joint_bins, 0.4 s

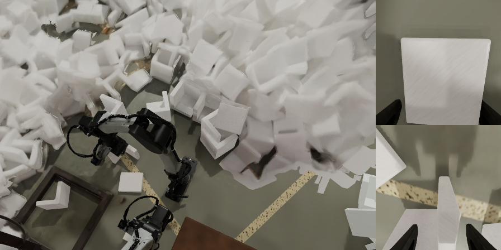R joints 2 100 70 -60 0 -78, 305 -248 76, -2 -1 -100, 99 -16 -1, 61. L joints -92 98 50 -47 -15 -95, 33 16 17, 26 7 -96, 4 -100 -7, 94. Camera -165 30 1133, 20 -43 -88, -91 -41 0

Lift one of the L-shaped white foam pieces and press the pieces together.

128 128 128 128 128 128 162 129 128 128 128 129 129 255
